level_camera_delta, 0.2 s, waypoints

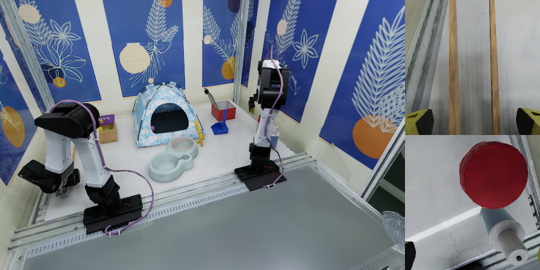R 312 492 965, 11 99 11, 99 -10 -8, 92. L -583 640 658, -35 53 77, 93 8 36, 64. Camera 670, 0 55 84, 100 0 0

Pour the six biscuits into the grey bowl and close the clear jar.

R519490529497518512501 L507510499498498498501
